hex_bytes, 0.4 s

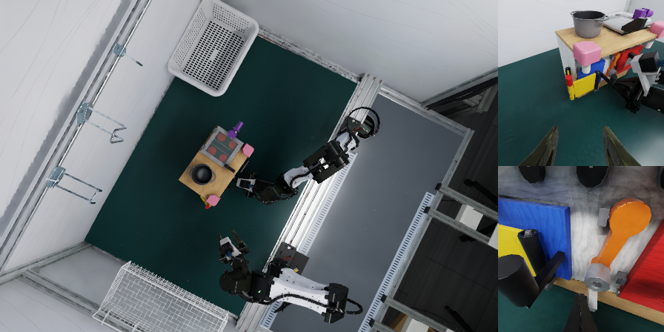R -60 1314 0, -94 25 25, 25 -2 97, 0. L -79 1192 -201, -40 42 82, 90 2 43, 50. Camera 1378, 0 100 4, 100 0 0

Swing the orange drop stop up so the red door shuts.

7FF7FD7FA80E7F67FFFFF80080080080080080075A
